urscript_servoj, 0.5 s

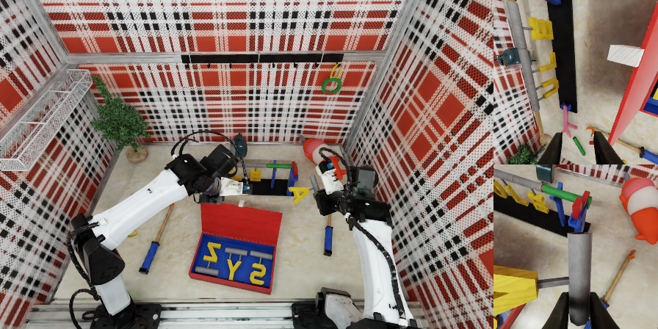R joints -10 62 61 -48 -21 -22, 298 -297 233, 66 25 -71, 34 -94 -1, 19. L joints -48 105 108 -70 -17 53, 321 27 237, 48 -8 -87, -87 9 -49, 32. Camera -124 -61 882, 65 -1 -76, -1 -100 0
servoj([-0.1799, 1.0875, 1.0580, -0.8457, -0.3663, -0.3857]) # right
rq_move(201) # right
servoj([-0.8326, 1.8296, 1.8824, -1.2136, -0.3024, 0.9217]) # left
rq_move(163) # left

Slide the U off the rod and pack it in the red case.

rq_move(213) # right
servoj([-0.6930, 1.8023, 1.7534, -0.8691, -0.3322, 1.1027]) # left
